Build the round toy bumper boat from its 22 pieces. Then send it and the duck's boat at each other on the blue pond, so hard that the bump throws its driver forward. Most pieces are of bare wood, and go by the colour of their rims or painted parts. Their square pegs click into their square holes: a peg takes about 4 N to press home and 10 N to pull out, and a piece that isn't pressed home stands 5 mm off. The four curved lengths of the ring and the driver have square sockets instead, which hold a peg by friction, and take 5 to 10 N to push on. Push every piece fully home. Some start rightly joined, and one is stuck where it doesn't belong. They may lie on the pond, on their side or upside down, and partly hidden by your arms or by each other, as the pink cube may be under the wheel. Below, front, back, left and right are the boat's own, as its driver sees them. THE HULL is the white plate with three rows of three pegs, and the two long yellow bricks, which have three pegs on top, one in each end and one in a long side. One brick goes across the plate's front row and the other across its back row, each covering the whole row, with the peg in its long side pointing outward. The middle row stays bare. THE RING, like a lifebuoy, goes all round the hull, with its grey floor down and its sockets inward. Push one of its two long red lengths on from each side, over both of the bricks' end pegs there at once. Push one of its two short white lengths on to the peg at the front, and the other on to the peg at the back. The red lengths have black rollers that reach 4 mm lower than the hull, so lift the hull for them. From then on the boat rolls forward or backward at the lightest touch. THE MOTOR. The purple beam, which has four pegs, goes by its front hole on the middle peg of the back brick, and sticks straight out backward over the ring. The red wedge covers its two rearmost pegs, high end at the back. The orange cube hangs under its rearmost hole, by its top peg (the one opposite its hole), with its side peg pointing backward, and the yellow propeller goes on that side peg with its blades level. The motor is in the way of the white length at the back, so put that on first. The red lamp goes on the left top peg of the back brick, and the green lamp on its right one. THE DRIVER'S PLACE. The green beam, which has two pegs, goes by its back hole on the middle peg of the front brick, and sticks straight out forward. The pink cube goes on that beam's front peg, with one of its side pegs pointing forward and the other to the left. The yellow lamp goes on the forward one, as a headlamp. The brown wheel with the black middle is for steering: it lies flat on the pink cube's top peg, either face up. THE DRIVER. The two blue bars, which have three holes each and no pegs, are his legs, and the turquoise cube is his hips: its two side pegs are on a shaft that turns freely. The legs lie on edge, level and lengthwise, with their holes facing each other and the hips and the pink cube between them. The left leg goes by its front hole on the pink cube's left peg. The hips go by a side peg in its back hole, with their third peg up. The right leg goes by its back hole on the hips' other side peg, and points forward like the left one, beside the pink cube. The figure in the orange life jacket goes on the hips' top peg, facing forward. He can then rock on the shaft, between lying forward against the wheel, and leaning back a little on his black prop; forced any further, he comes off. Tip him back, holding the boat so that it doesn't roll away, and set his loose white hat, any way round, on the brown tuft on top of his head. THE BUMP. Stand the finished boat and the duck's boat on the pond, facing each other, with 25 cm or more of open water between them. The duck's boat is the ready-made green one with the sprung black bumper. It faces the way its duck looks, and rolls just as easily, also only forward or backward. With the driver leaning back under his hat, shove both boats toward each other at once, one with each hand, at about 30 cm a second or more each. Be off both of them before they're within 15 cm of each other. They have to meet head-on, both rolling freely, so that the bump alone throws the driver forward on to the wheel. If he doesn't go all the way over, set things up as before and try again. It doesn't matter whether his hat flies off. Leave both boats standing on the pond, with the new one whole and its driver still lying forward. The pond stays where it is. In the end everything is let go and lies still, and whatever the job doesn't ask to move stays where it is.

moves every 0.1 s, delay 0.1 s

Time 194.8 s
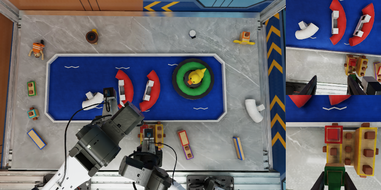C585 R499698219490592537599508506030 L476663244500598520599498512053

R501508497498501499490
R503509495497501498490
R502509495496500498490
R500506498497501499490
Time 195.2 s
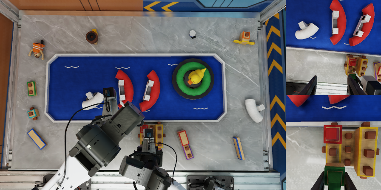C585 R500699218491592537600507506030 L476663244500598520599498512053

R497504500498501500490
R495503501499500501490
R493501502
R493501502
R492501503500500501490
R490500505
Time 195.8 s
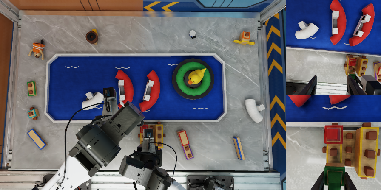C585 R499699219490592538599508507030 L476663244500598520599498512053

R489500507501500502490
R488499507
R489499507501500502490
R489499508501501503490
